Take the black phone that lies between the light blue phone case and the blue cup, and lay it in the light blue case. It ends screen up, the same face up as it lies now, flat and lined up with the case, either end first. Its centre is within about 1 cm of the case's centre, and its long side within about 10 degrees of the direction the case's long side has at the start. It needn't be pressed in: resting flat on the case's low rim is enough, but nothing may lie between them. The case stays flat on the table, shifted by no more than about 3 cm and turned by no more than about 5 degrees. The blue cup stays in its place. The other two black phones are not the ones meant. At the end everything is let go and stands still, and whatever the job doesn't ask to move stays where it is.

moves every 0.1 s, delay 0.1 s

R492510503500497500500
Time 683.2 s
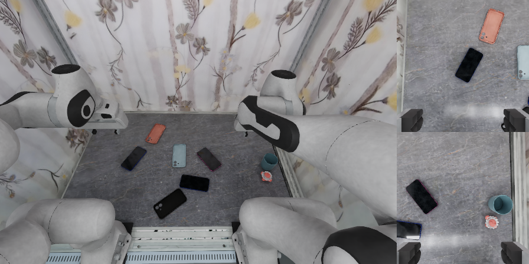C550 R566645365501600500600499499078e566558251 L413643365499600502600501503078e415559248

R484520505500494500500
R477528508500492500500
R477527509500492500500
R479524509500493501500
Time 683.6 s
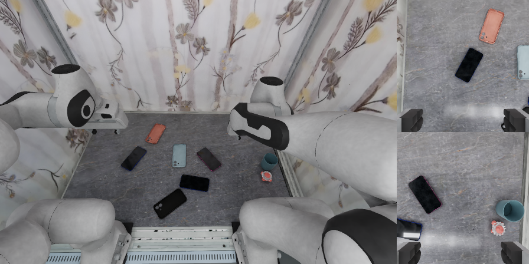C550 R559653367501600499600499508078e567556257 L413643365499600502600501503078e415559248

R479526508500492501500
R478527508500492500500
R478526508501493500500
R478525508501492501500
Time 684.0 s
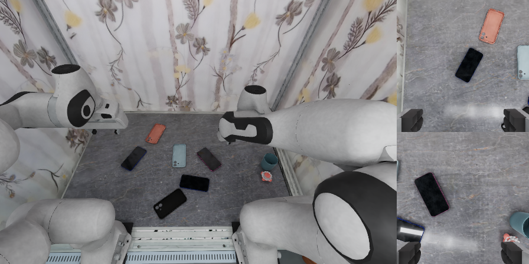C550 R549666370501600500598499522078e566553271 L413643365499600502600501503078e415559248

R479526508500492501500
R478526508500493500500
R478526509500492500500
R479526509500492500500
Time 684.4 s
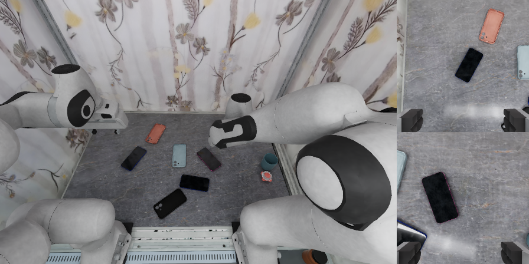C550 R540676373501600500594499534078e564552285 L413643365499600502600501503078e415559248

R481527508500492500500
R481528508500492500500
R482529507500492500500
R483529508500492500500
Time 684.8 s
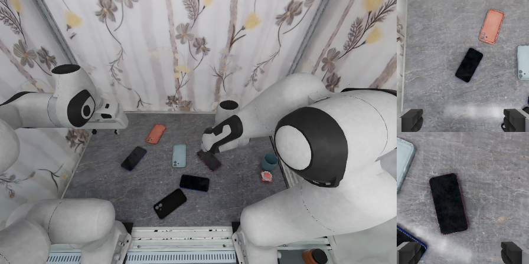C550 R533687375501600499590500543078e560554298 L413643365499600502600501503078e415559248

R484531507500493501500
R486531506501493501500
R488529505501493500500
R493517504500496500500
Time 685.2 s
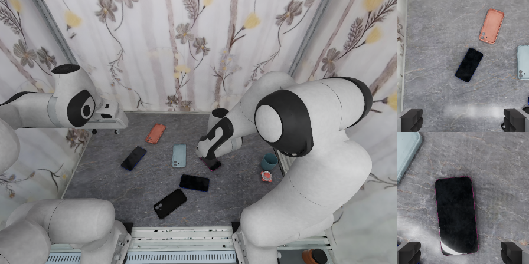C550 R526701377500600500584500555078e556559314 L413643365499600502600501503078e415559248

R495513504500497500500
R496513503
R496518501500498500500
R497515502
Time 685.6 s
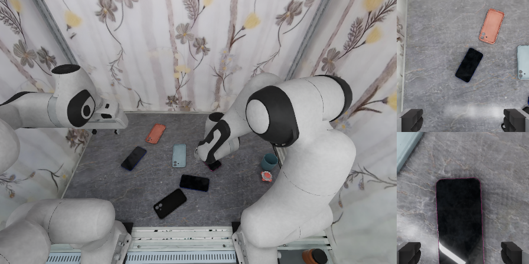C550 R524707378500600499582501558078e554562321 L413643365499600502600501503078e415559248

R498509503500498500500
R498507502
R498508502
R498508502501499500500
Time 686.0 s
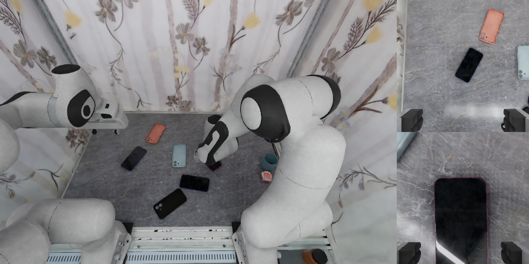C550 R524710378500600499581501559078e553565325 L413643365499600502600501503078e415559248

R498508501
R498507501
R499504501
R499501502
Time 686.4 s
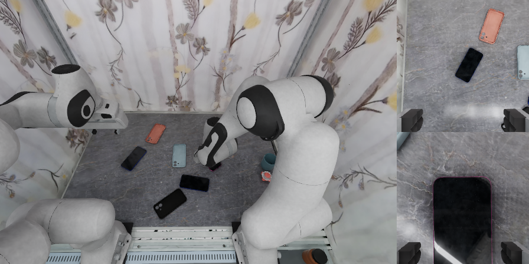C550 R523713379500600500580500560078e552567327 L413643365499600502600501503078e415559248

hold
hold
R500503500
R501506501
R500510501
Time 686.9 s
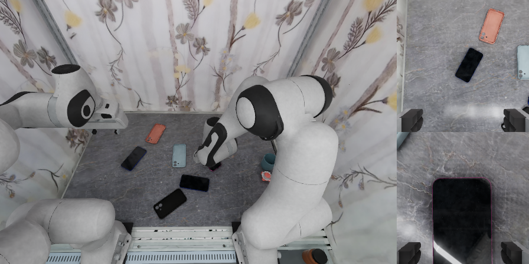C550 R523714379500600500580500560078e551567328 L413643365499600502600501503078e415559248

R500510501500499500500
R499508501
R500506501
R500507501
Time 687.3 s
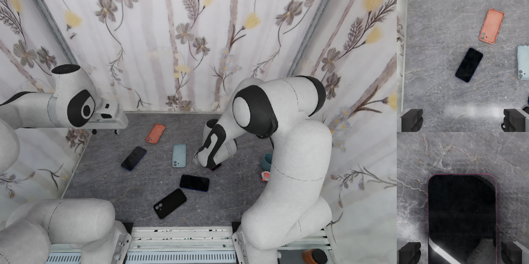C550 R523717379500600499580500560078e550570331 L413643365499600502600501503078e415559248

R500509501
R500506501
R500502501
hold
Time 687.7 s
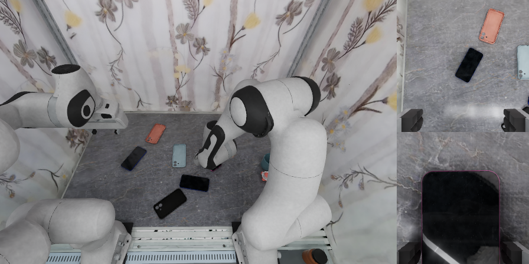C550 R523719379500600499580500561078e550571332 L413643365499600502600501503078e415559248

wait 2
R500500500500500500494
R500500500500500500494
R500500500500500500489
R500500500500500500489
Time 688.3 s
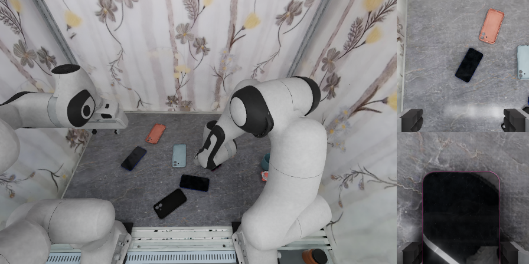C550 R523719379500600500580500560071e550571332 L413643365499600502600501503078e415559248

R500500500500500500494
R500500500500500500494
R500500500500500500494
R500500500500500500504
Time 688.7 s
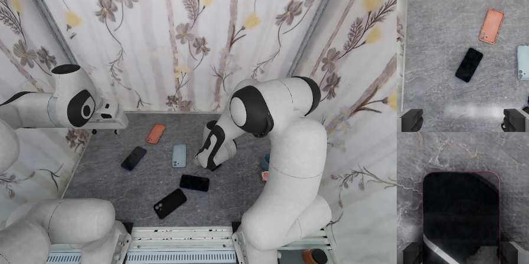C550 R523719379500600500580500560071e550570331 L413643365499600502600501503078e415559248

R499488500500503500500
R499476500500505500500
R489467498500511500500
R479469497499517500500
R468486496499517500500
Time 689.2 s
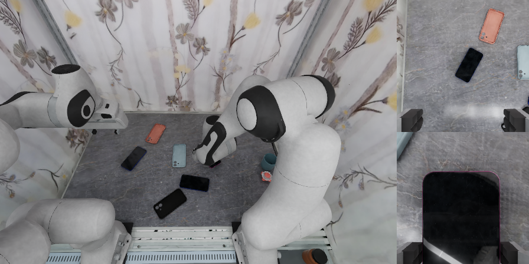C550 R519708379500600500589500546071e550566325 L413643365499600502600501503078e415559248

R465499498499516500500
R476506500500511500500
R477506501500511500500
R477504501500513500500
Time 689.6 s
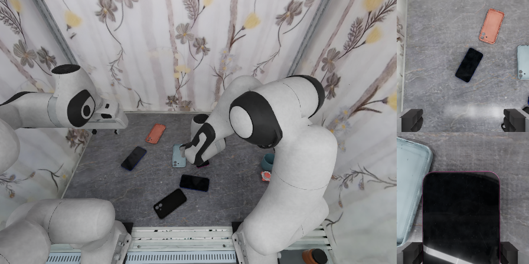C550 R508708378500600500596500530071e546566323 L413643365499600502600501503078e415559248

R473504499499511500500
R485504499499506500500
R492502502500504500500
R491502501500506500500
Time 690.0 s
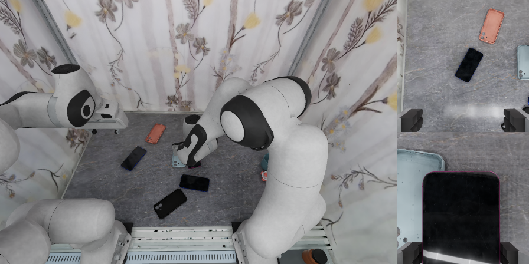C550 R500709378500600500599500516071e541568323 L413643365499600502600501503078e415559248

R485503499500506500500
R487503499500504500500
R493502501500503500500
R494502501499504500500
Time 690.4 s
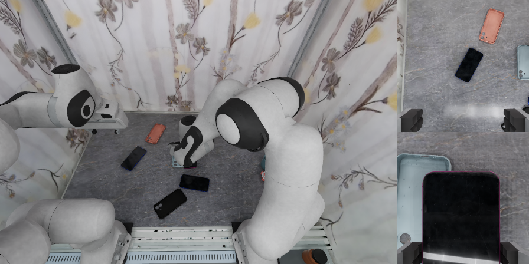C550 R495710378500600500600500509071e538569323 L413643365499600502600501503078e415559248

R493502500499504500500
R492502500500503500500
R493501500500503500500
R496501500
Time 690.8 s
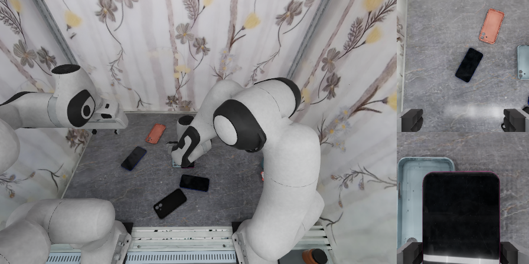C550 R493710378500600500600500503071e537569324 L413643365499600502600501503078e415559248

hold
hold
hold
hold
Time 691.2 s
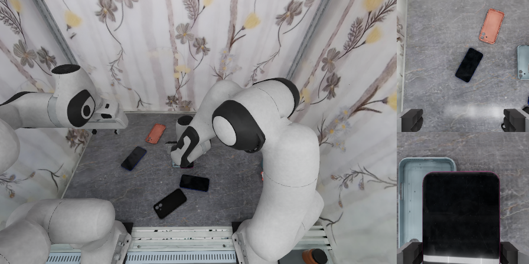C550 R492710378500600500600500503071e537570324 L413643365499600502600501503078e415559248

hold
hold
hold
R496502501
R493503504
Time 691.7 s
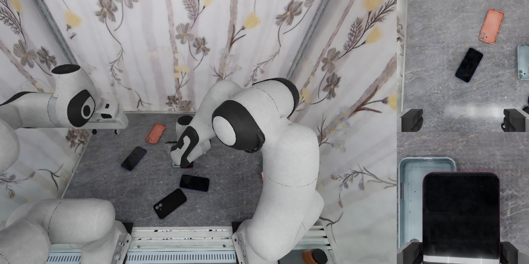C550 R492710378500600500600500503071e536570324 L413643365499600502600501503078e415559248

R489504506
R487504508
R486504508
R486504508
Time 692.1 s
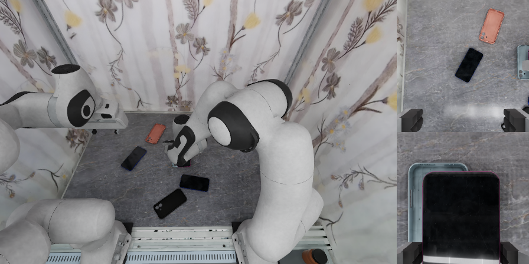C550 R487712381500600500600500503071e534573326 L413643365499600502600501503078e415559248

R493503504
R494503504
R494503504
R491503505
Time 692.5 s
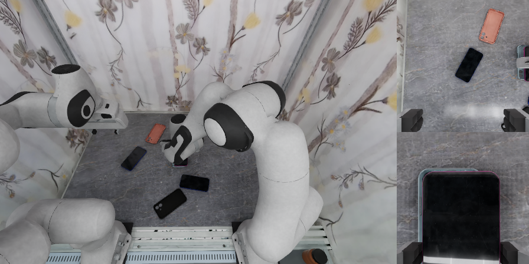C550 R483714383500600500600500503071e532575327 L413643365499600502600501503078e415559248

R495502502
R498503501
R499505502
R498507502
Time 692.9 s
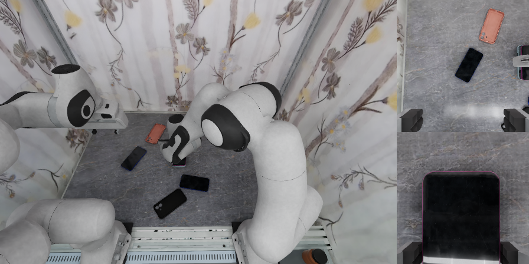C550 R482715384500600499600500503071e530576328 L413643365499600502600501503078e415559248

R497507502
R498505501
R499502501
hold
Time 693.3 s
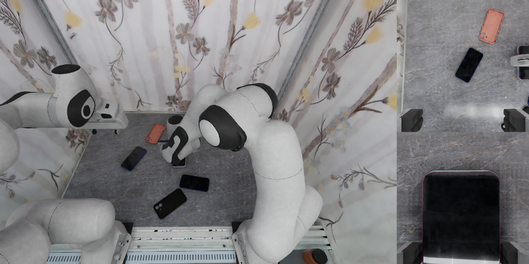C550 R481717384500600499600500503071e529578329 L413643365499600502600501503078e415559248

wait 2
R500501501500500500514
R500501501500500500507
R500501501500500500506
hold
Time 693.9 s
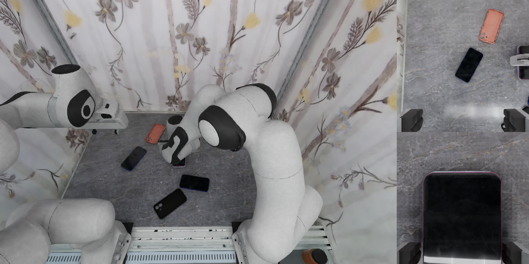C550 R481717384500600499600500503077e530578329 L413643365499600502600501503078e415559248

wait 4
R500488499
R500476499
R501460499
R501455499
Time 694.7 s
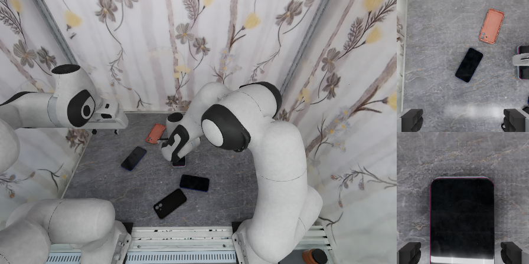C550 R481708385500600500600500503077e533573325 L413643365499600502600501503078e415559248

R501454498
R500456497
R500475498
R500494499
